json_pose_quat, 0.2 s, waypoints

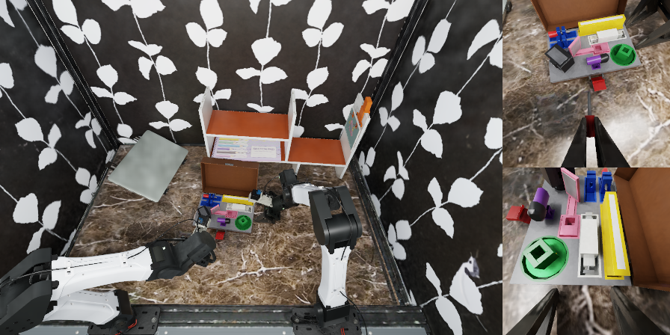R 370 -102 16, 7 72 -70, 100 -10 0, 70. L 210 83 82, 63 -18 -76, -30 -95 -3, 12. Camera -131 -64 882, 65 -1 -76, 0 -100 2
{"right": {"position": [0.370, -0.102, 0.016], "rotation": [0.262, -0.681, -0.620, -0.290], "gripper": 0.070}, "left": {"position": [0.210, 0.083, 0.082], "rotation": [0.040, 0.926, -0.147, 0.346], "gripper": 0.012}}

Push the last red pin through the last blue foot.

{"right": {"position": [0.370, -0.103, 0.016]}, "left": {"position": [0.232, 0.085, 0.100], "rotation": [0.125, 0.887, -0.272, 0.353], "gripper": 0.000}}
